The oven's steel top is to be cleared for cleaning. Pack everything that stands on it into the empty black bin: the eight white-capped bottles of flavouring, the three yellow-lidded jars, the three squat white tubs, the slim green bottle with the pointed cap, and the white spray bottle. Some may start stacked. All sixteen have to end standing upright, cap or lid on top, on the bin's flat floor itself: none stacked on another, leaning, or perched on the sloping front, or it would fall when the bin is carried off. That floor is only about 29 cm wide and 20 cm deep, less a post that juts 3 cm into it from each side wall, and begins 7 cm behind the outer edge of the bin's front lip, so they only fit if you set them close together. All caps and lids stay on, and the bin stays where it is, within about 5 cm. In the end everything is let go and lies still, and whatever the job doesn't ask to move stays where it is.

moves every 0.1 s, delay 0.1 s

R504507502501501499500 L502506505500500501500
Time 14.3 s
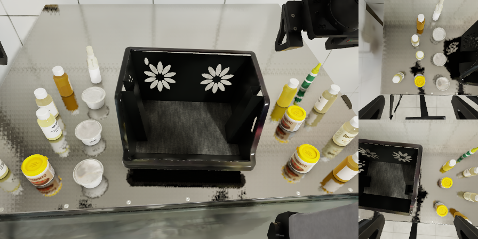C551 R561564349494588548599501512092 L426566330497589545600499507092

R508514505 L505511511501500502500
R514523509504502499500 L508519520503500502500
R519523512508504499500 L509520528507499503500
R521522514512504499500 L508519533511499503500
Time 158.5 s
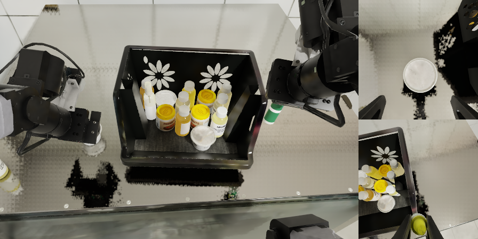C551 R556585340511580559598502479020 L450622342505586551599502486090

R479525484503510498490 L505508517506502498500
R485529493506511497490 L504504512505502499500
R488531501508512497490 L504501509504502499500
R492533511511511497490 L504498508503502499500
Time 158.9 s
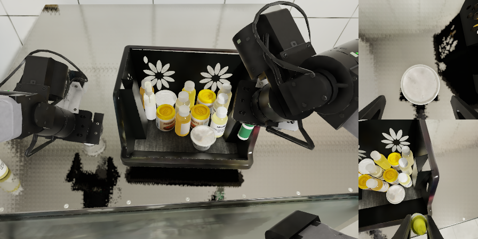C551 R544593335512580559598500480020 L450625345506584554599502485090

R495531517513510498490 L504498507502502499500
R500521515512509499490 L504499505
R502516516512507500490 L504498505
R503514515512506500490 L504497505
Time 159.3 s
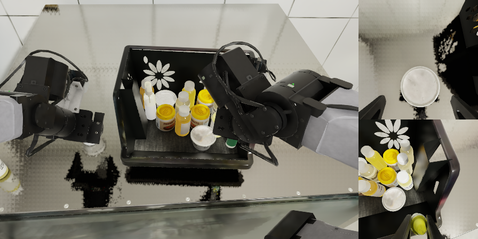C551 R541604338518576563597498474020 L451625346506584554599503485090

R505518513510505499490 L503497504
R505514510508504499490 L502497504
R505510509508504499490 L502497503
R507508508507504499490 L501497503
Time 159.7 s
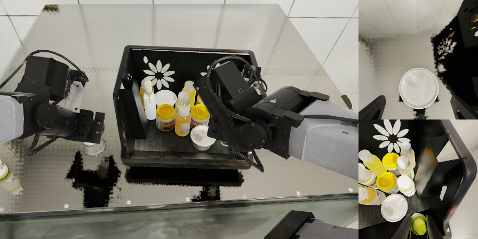C551 R540609342519572567596500472020 L451626346507583555599502484090

R508510506506503498490 L501497502
R509510504505503497490 L501497502
R509510503504502497490 L501497502
R509510503504502497490 L500497502
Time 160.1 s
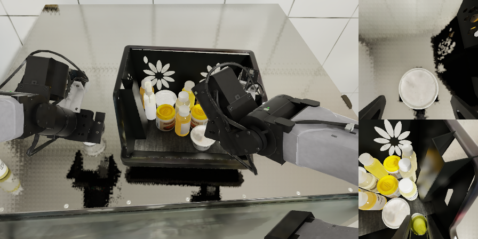C551 R539611344519569569596503471020 L451626346507583555599502484090

R509511503503502496490 L500498502
R510508502503502496490
R511505501503503496490
R511503500502503497490
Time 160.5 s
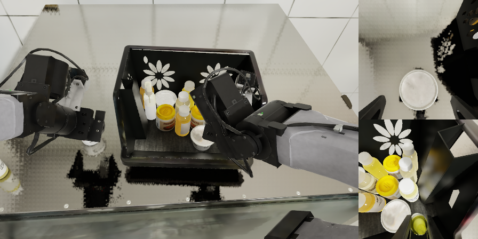C551 R539613345519568571596503471020 L451625347508583555599502484090

R511503499502503497490
R511503498501502497490
R512503498501502497490
R510502498501502497490
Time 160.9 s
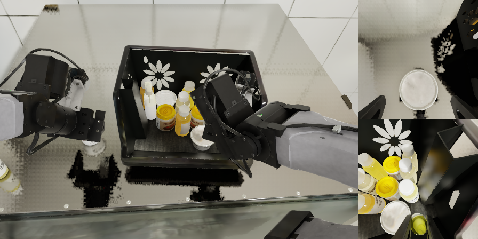C551 R539614345520568571596502471020 L451625347508583555599502484090

R507499499
R503497500
R501497500
hold
